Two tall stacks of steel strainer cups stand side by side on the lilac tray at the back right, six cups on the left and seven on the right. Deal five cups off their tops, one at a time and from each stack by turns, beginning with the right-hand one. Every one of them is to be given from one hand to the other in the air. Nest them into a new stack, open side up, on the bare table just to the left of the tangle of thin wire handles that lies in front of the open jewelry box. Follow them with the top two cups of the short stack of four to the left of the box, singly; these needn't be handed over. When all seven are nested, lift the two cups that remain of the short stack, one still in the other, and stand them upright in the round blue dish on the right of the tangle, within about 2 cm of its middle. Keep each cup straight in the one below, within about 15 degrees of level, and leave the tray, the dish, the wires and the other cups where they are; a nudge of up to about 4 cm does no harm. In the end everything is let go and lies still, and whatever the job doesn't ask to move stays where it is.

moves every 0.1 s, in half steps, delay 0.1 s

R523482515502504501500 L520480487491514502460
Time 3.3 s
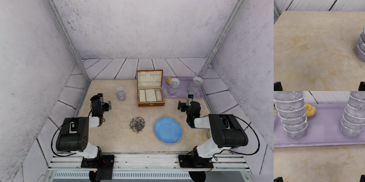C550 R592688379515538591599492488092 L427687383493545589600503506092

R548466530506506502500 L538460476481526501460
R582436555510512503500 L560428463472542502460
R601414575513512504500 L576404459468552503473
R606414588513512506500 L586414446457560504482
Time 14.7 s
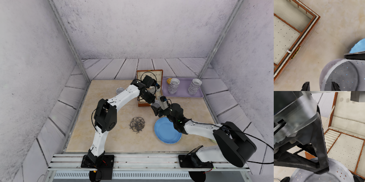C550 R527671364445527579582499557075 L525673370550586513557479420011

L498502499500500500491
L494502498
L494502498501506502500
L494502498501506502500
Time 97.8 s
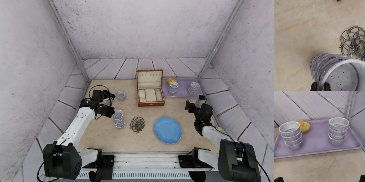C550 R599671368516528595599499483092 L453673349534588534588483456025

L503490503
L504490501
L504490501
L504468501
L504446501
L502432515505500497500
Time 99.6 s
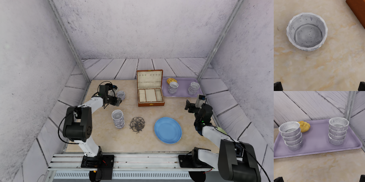C550 R599671368516528595599499483092 L453692391534574558589493456092

L488516549524498503500
L489502524516498502500
L488506511510500503500
L487514502
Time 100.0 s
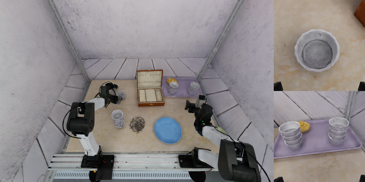C550 R599671368516528595599499483092 L453691398534568565590498456092

L488520497
L489522495
L489522495
L491520495
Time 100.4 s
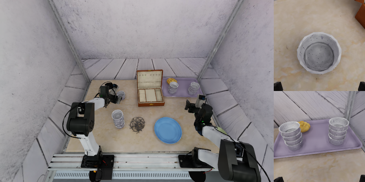C550 R599671368516528595599499483092 L452692398534567566590498456092

L495516496
L499508498
hold
hold
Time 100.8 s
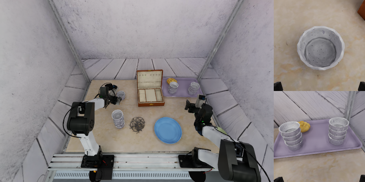C550 R599671368516528595599499483092 L451694397533568565590499456092

hold
L507520512
L516540525
L523550538
L527540549
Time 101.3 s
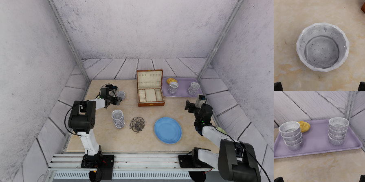C550 R599671368516528595599499483092 L451702398532571563590498456092

L534514564507498498500
L534500572511498497500
L525492557511498497500
L516492538507496498500
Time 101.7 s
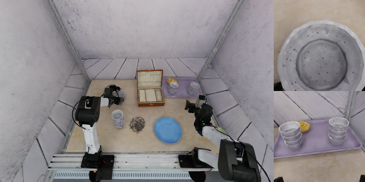C550 R599671368516528595599499483092 L455707406532570564589500455092

L511488520505496497500
L512482518
L512482516
L510484515
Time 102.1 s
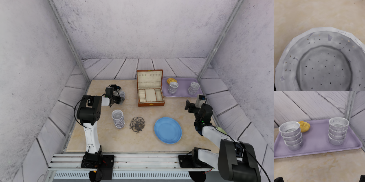C550 R599671368516528595599499483092 L455708407531570564590501456092

L511484513
L509486513
L506492508
hold
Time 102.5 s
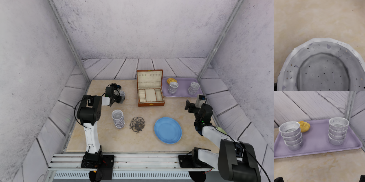C550 R599671368516528595599499483092 L457705409532568566590500456092

hold
L499504498
hold
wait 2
L499502498498502499475
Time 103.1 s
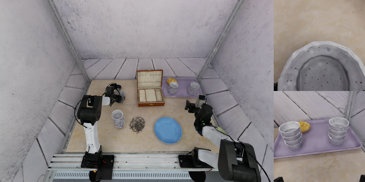C550 R599671368516528595599499483092 L457705409532568566590500457092

L499502498498500499475
L501502498498502499486
L501502498498502499493
L501502498498502499493
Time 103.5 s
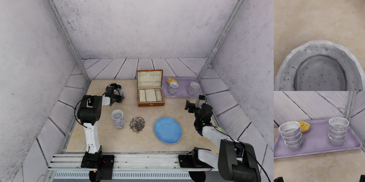C550 R599671368516528595599499483092 L457705409532568566590500457075

L502502499498502499493
L503500497
hold
L501476496
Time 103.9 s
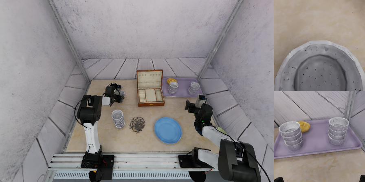C550 R599671368516528595599499483092 L457705409532568566590500457075

L502450494
L496414478500506500490
L488378461502512501490
L483336443506518500490
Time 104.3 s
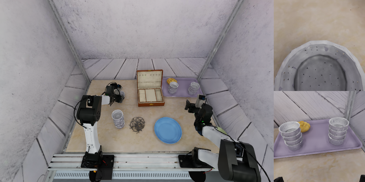C550 R599671368516528595599499483092 L457701406533572561589497455075

L479316429511522499490
L515334411509528498490
L557362396504534499490
L605412393500536500490
